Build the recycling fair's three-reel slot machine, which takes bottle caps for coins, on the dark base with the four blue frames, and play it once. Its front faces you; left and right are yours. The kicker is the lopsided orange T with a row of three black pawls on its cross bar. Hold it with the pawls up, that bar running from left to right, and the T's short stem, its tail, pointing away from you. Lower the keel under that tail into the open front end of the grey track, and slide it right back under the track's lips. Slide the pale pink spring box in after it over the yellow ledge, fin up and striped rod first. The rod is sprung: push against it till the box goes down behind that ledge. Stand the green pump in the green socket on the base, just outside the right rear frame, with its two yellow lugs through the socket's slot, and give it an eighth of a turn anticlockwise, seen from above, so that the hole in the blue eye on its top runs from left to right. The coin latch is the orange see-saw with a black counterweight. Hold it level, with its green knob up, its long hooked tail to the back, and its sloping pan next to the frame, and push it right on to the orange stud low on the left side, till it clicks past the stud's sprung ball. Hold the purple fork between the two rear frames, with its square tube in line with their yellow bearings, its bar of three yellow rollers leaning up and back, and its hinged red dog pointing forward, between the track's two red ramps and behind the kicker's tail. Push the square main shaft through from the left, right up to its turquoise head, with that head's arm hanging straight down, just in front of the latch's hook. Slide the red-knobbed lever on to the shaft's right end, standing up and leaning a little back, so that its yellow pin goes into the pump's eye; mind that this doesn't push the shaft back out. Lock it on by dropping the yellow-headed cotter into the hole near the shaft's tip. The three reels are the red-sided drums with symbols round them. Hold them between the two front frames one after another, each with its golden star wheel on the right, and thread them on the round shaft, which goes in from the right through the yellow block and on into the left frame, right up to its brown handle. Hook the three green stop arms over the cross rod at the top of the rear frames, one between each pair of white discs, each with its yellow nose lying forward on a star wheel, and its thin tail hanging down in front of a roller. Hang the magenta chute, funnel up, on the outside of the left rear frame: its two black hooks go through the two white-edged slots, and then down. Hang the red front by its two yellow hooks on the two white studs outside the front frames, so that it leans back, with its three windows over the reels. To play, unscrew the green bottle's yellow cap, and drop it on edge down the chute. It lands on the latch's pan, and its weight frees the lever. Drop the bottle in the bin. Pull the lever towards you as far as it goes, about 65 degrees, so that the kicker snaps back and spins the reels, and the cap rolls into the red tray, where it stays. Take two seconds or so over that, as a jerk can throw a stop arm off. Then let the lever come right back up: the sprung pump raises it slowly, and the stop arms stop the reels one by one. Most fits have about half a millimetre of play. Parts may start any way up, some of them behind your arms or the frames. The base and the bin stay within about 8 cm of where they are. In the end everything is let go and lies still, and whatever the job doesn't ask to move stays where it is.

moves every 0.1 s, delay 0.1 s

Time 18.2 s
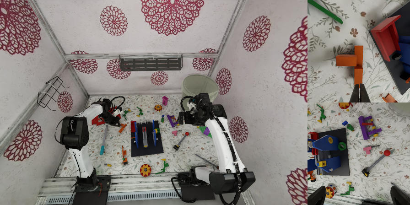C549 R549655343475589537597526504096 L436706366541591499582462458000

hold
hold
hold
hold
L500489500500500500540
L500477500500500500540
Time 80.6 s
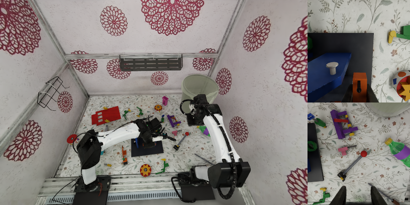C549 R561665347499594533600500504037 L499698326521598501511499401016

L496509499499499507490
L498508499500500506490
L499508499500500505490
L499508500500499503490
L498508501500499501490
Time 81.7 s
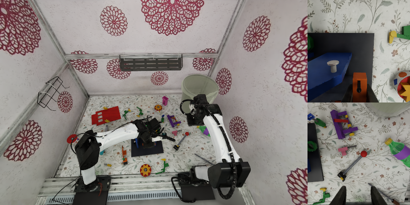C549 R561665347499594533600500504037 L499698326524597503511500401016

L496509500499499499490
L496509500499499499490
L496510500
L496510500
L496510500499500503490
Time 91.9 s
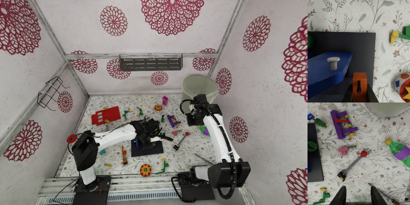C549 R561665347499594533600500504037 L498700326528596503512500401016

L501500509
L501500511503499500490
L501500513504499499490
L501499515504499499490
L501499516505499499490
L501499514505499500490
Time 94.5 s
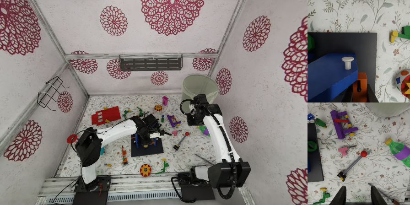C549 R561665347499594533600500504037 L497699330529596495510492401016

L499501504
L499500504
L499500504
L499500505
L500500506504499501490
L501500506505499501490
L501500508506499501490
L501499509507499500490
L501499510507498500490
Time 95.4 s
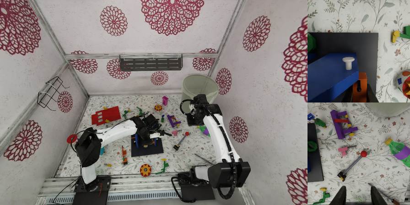C549 R561665347499594533600500504037 L497699330529596497510494401016

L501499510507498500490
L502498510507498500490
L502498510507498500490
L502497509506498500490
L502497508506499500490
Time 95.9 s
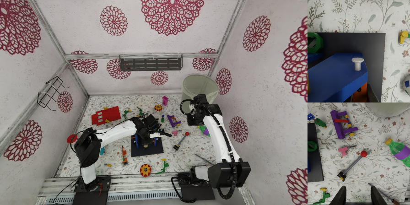C549 R561665347499594533600500504037 L497700333528596503511499401016

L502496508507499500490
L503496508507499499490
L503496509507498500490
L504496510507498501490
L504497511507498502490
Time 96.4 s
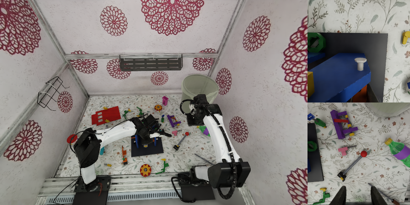C549 R561665347499594533600500504037 L497700333528596505512502401016

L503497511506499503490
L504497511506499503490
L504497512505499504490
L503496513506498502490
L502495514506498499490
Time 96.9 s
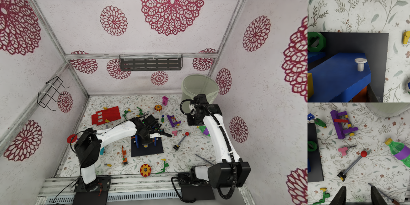C549 R561665347499594533600500504037 L497700333527596505512502401016

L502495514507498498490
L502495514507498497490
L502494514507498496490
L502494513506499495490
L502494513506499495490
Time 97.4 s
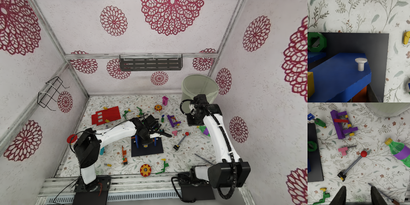C549 R561665347499594533600500504037 L497700333528596506512503401016

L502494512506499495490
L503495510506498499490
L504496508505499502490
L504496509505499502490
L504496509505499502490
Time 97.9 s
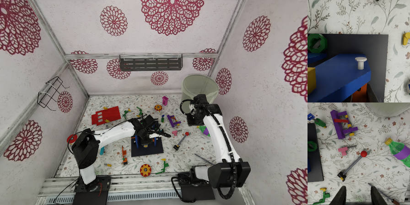C549 R561665347499594533600500504037 L497700333531595507512503401016

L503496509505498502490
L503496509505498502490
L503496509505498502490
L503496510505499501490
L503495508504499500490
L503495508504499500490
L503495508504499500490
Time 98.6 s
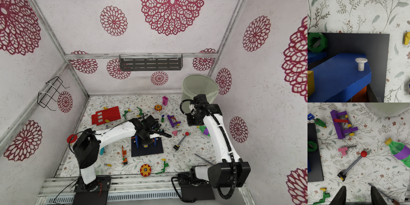C549 R561665347499594533600500504037 L497700333528596507513504401016

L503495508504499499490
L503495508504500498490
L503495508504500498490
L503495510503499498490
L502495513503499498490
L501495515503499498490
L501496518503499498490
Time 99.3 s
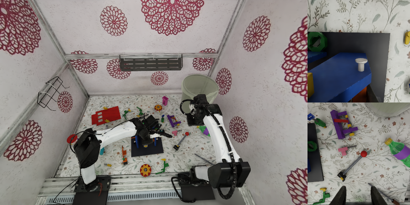C549 R561665347499594533600500504037 L497700333527596507513504401016

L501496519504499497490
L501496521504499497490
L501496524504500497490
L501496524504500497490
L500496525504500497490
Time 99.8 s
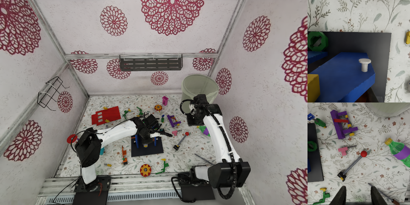C549 R561665347499594533600500504037 L497700335526596507513504401016

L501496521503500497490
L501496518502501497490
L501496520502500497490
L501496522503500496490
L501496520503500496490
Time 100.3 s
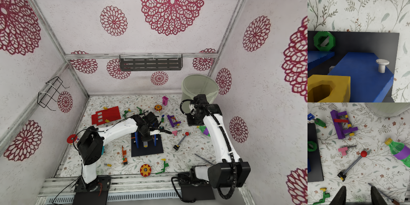C549 R561665347499594533600500504037 L496700340525596508514504401016

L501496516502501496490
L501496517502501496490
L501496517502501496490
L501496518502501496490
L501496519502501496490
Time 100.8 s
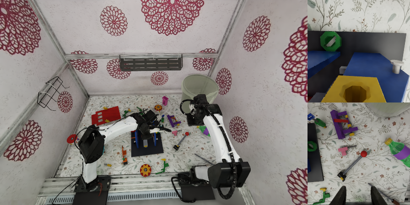C549 R561665347499594533600500504037 L496700342525596508514504401016

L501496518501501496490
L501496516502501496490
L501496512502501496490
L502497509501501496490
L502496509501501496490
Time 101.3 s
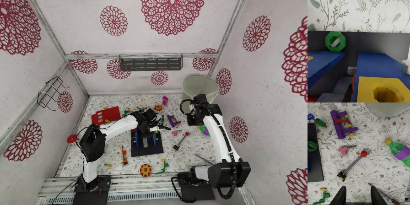C549 R561665347499594533600500504037 L495700345526596508513505401016

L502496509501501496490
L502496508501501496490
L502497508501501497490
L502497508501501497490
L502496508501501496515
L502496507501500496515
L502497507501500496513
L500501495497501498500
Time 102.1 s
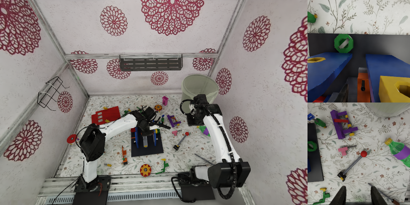C549 R561665347499594533600500504037 L495699348527596512513509401030

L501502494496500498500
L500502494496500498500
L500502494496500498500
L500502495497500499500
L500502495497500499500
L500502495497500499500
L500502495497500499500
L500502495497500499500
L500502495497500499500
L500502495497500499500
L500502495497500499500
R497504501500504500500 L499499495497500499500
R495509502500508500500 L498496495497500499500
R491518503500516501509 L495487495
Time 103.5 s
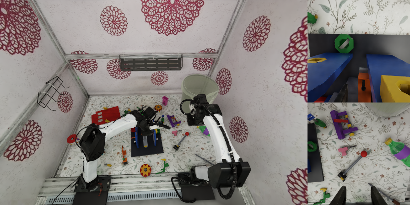C549 R560666347499594533600500503037 L495699348527595512513509401030

R490524505501522500509 L493478495
R490526507502527500509 L488466494498499499500
R491525510503531500505 L484455492
R493523511504530500507 L474450487499493500500
R495521511504529499505 L466450482498489500500
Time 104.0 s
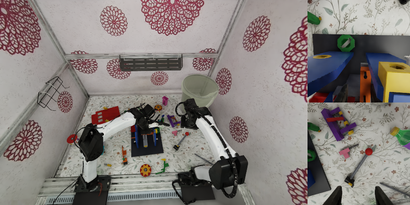C549 R554676348507595530597500476051 L494689351530594514515510402030

R497518509504526499500 L462461471494487502500
R497517509503525499505 L459472465491485504500
R496519508503524499505 L455483463488483506500
R496519506502523498500 L454490462486483506500
R496520505502523498500 L450492464486482506500
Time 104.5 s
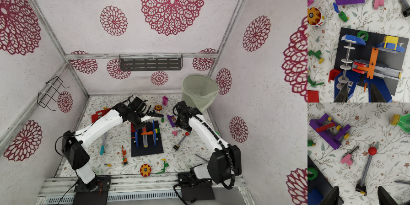C549 R550684350515595528587501451058 L482671350531591525534514407030

R496520505502524498500 L449492465486481506500
R497519505502522498500 L454495466486483506500
R497520504502523498500 L453497467486482505500
R496521504502524498500 L451499467486481505500
R498519502502521497500 L457503468486484505500
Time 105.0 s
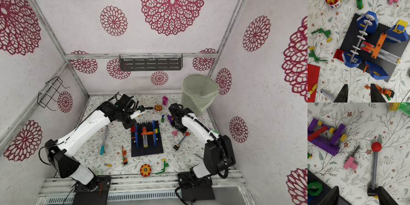C549 R546691352521595524572501431058 L467663347526592530555512417030

R497520502502522497500 L456503469486483504500
R496521503502524497500 L455504469486482503500
R498518502501521497500 L460507470486484504500
R497519502501522497500 L459506469486483503500
R496517504503524497500 L458506469486482502500
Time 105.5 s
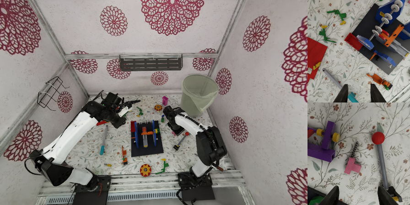C549 R542700353527595517554500416058 L453658346521592535572510432030

R496512505503520497500 L465509469486485502500
R495514506503522497500 L463509468486484502500
R494515506503524497500 L462509467486482501500
R496512505502519496500 L469512469486485501500
R500506501501513496500 L467512469487484500500
